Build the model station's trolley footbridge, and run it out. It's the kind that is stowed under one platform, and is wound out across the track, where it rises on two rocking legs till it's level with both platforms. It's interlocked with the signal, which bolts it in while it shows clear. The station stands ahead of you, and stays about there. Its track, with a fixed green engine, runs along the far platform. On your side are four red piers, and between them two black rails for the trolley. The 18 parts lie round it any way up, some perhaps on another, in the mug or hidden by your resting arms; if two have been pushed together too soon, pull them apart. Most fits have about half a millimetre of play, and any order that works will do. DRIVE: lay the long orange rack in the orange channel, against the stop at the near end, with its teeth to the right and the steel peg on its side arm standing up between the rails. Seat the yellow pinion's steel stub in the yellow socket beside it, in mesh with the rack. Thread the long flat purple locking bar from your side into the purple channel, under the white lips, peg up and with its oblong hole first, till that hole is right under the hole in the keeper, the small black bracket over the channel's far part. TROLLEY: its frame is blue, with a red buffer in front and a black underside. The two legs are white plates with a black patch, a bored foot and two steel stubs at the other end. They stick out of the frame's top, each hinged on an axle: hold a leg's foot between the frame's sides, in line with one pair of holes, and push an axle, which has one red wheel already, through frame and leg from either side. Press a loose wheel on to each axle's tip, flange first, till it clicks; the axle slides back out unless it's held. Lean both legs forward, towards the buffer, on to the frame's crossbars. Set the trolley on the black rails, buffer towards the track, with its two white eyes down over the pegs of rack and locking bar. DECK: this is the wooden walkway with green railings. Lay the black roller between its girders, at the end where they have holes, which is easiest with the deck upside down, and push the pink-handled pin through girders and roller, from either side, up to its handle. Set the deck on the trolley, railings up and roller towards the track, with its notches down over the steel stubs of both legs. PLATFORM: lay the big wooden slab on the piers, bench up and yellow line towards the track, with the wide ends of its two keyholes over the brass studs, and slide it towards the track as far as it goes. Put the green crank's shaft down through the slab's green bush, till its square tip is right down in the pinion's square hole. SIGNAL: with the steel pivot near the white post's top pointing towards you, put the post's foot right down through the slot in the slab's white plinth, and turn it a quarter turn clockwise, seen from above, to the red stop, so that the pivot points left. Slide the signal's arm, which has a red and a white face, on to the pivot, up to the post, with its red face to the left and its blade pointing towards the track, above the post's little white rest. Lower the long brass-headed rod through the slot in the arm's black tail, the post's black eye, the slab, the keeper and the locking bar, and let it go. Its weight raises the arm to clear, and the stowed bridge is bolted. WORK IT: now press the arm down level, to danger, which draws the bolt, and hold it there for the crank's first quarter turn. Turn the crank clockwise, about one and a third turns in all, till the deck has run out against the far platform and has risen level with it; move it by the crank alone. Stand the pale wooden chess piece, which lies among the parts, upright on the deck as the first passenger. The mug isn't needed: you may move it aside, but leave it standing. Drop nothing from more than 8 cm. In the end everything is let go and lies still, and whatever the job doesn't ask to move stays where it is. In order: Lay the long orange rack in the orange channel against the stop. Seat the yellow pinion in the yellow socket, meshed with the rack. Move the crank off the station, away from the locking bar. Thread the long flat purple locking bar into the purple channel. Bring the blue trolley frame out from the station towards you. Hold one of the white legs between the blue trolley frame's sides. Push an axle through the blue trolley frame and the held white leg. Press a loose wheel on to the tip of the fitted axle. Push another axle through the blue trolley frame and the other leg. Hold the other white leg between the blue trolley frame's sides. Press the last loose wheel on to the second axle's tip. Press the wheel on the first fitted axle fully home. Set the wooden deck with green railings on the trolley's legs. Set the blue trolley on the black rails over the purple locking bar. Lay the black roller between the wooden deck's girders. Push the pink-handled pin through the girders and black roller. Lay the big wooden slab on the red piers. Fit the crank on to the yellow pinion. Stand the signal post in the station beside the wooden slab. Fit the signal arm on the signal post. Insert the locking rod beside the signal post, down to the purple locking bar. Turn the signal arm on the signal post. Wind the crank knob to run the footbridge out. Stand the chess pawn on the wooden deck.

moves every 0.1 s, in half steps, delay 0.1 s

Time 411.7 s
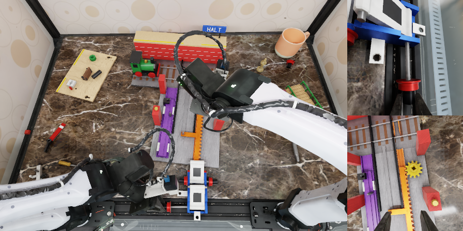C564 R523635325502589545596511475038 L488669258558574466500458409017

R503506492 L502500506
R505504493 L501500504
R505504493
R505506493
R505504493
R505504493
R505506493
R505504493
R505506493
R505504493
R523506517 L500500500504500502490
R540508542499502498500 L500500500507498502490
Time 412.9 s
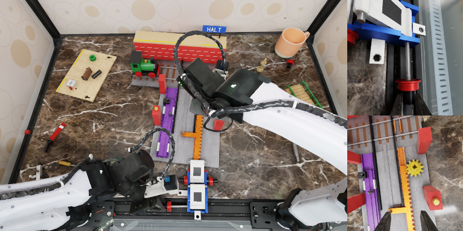C564 R523636325501589545596511476038 L488669258559574467500459409017

R554510565502504499500 L501498502510498502490
R533508548 L501498502507498502490
R531510545 L500500500507498502490
R538512549502498499500 L500500500507496502490
R547510560 L500500500510496502490
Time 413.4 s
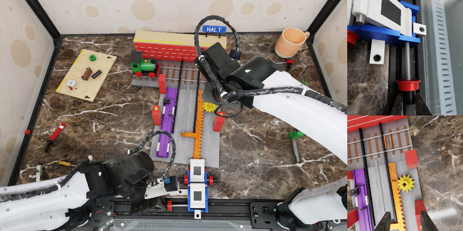C564 R533636336503589546595511472038 L488669258558576472500465406017

R538510547 L500498500507496502490
R535508544504496499500 L500500500508496501490
R541502547506496500500 L500500500508498501490
R554504556507498499500 L500500500508498501490
R544506541 L501500502506498500490
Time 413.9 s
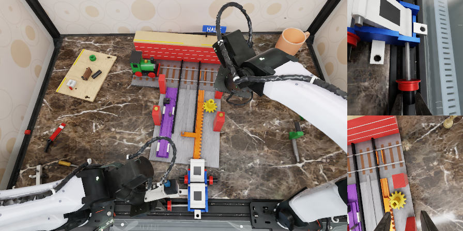C564 R544636346506587548595511469038 L488669258559578477501471404017

R543508540503498497500 L500500500507498502490
R545508540503496497500 L500500500508498501490
R559508550506498498500 L501498502511498501490
R547506539 L501500502507496499490
R546504537506498498500 L500500500508496501490
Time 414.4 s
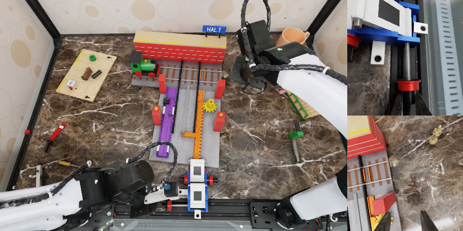C564 R557637354509586550594509466038 L488669259558579481500477403017

R551504538506496498500 L500500500508496501490
R565506541506498498500 L501498502510498499490
R550506533 L501498502506498500490
R549504532506498498500 L501500502508498501490
R553502531507496496500 L501500502508498501490
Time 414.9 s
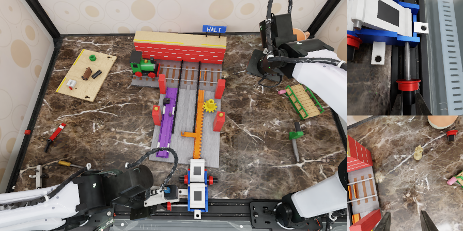C564 R569637360512584552593508465038 L488669259558580485500481402017

R567502535507496496500 L501498502511498501490
R553504528506498498500 L501498502507496499490
R554506525506498495500 L501498502508496501490
R556504525506496495500 L501500502508496501490
R572502528508498493500 L501500502510498499490
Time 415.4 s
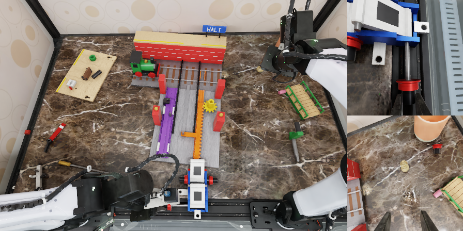C564 R580637364515582555593506465038 L488669259558581490500488401017

R557504522505498496500 L501498502507498499490
R557504520506498495500 L501498502507496499490
R558500518508496493500 L501498502506496500490
R572498522509498492500 L501498502504496499490
R557502517506498495500
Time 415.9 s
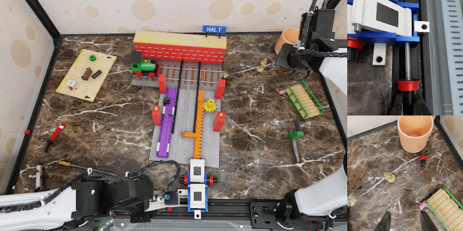C564 R595636366520580557593503463038 L488669259558581494500492400017

R555514521506498495500
R556522528506496495500
R552522529506496495500
R543540540505498496500
R525552550506496498500
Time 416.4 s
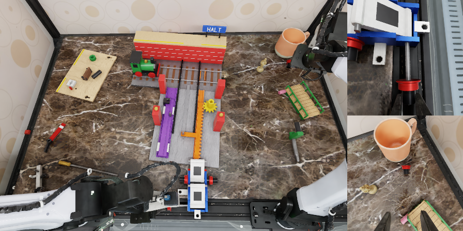C564 R608641369525579557592499461038 L488669259558581494501493400017

R516558558507496499500
R513556558508496501500
R509542556510496499500
R508528552513498499500
R508518549513498499500
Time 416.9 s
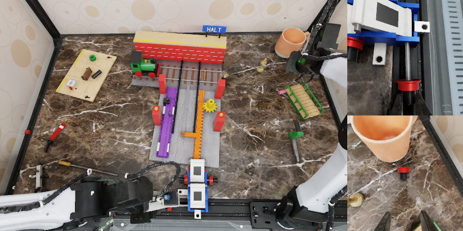C564 R610656376524580555593498462038 L488669258558581494501492400017

R507514542513498499500
R505506536511498501500
R505506530511498501500
R504504529508498501500
R505506527508500501500
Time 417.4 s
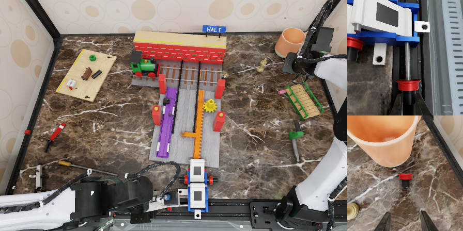C564 R611660379524579557593499462038 L488669258558581494501492400017

R505508524507500502500
R504510523507500502500
R504508523507500502500
R503504521507500502500
R504498520508500501500
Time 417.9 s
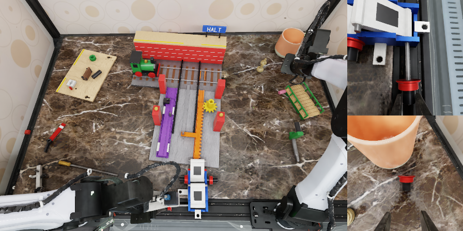C564 R611663381524579557593499462038 L488669258558581494501492400017

R503494519508500501500
R503492516507500502500
R502494514506500500500
R502496514
R502496514
R502496514
R502496514
R502496514
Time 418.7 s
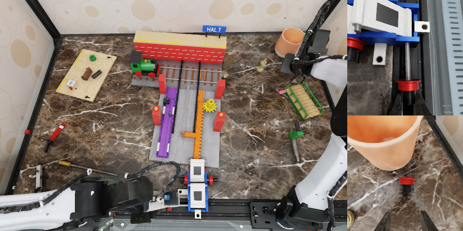C564 R611663381525578558593499462038 L488669259558581494501492400017

R502496511
R501496507
R501498504
hold
hold
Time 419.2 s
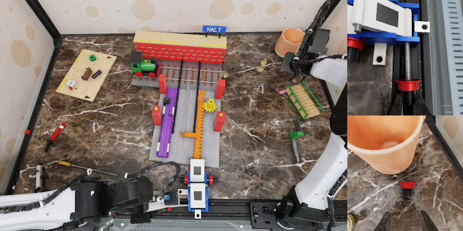C564 R611662383525577559593499462038 L488669259558581495501492400017

R501502504
R504508507
R508518512504500502500
R512526516506500500500
R514530519507500499500
R513528521507500499500
R509520519507500499500
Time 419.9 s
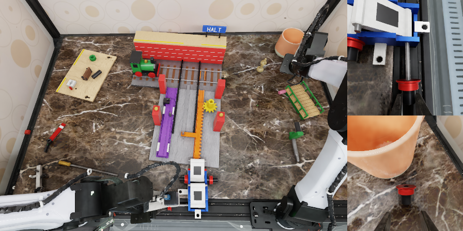C564 R614668385525576560592500461038 L488669259558581495501492400017

R506512519
R506506519
R507504518
R506508516
R505508509
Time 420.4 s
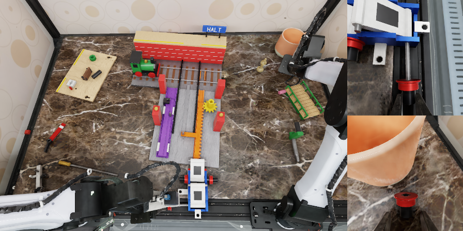C564 R615670388526574562592500461038 L488669259558581495502492400017

R504508507
R504508507
R504506507
R502504506
hold
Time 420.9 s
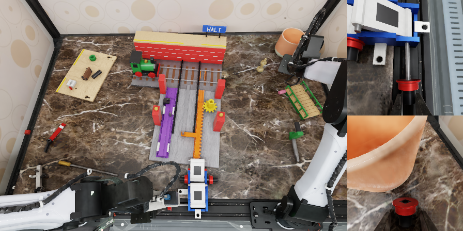C564 R615672390526574562592500461038 L488669259558581495502493400017

hold
hold
hold
R500502500500498500461
R500502500500498500461
R500502500500500500483
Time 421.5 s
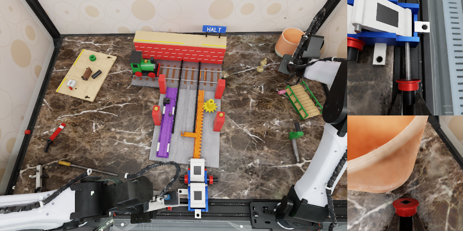C564 R615672390526574562592500462016 L488669259558581495502493400017

R500500500500500500484
R500500500500500500484
R500502500500500500484
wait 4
R499492496
R499484493
R493464482498498501490
R486446472497496500490
R461428455491486502490
R435412440489478502490
R420416435487472503490
